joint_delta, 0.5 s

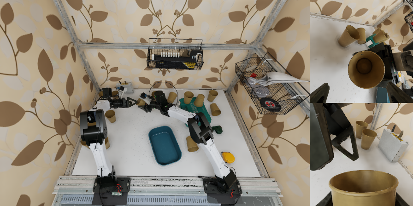R joints 38 145 116 6 -26 -22, 502 171 114, 39 86 -34, 92 -35 18, 64. L joints 8 119 85 -22 64 4, 487 227 140, 38 -85 -37, -49 -52 70, 94. Camera -118 63 883, 63 1 -78, 1 -100 0

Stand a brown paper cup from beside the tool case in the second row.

R500499498509500501494 L440515430769495379499
